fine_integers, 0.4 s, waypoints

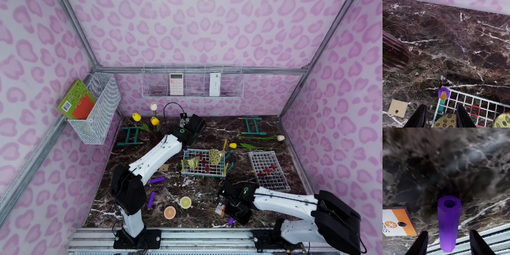R 83 -125 25, -14 11 -98, -57 -82 -1, 46. L 407 99 211, 62 12 -78, 16 -99 -2, 33. Camera -81 59 886, 63 1 -77, 0 -100 -1
8342,-12521,2451,-29302,9111,2580,4584,40740,9892,21109,-28803,-2265,-10215,3310

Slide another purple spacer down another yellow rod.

8326,-12364,1477,-29339,9275,2545,4506,36086,13324,21815,-29189,-1063,-8567,4462
